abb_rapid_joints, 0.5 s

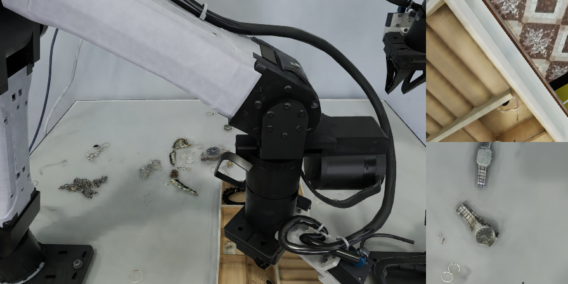R joints 0 77 71 -70 0 0, 269 -310 178, 25 0 -97, 1 -100 0, 24. L joints -91 111 81 -59 0 36, -4 -54 56, 0 -3 -100, -80 60 -2, 14. Camera -245 -1 426, 81 5 -59, 4 -100 -2
T_ROB_R: MoveAbsJ [-0.2,77.0,70.9,-69.9,0.3,-0.4], vmax, fine, tool0;
T_ROB_R: g_MoveTo 24.2;
T_ROB_L: MoveAbsJ [-90.7,111.1,81.2,-59.1,0.4,36.1], vmax, fine, tool0;
T_ROB_L: g_MoveTo 13.5;

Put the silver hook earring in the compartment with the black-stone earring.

T_ROB_R: g_MoveTo 24.8;
T_ROB_L: MoveAbsJ [-91.1,115.2,81.0,-58.4,0.2,34.6], vmax, fine, tool0;
T_ROB_L: g_MoveTo 11.7;
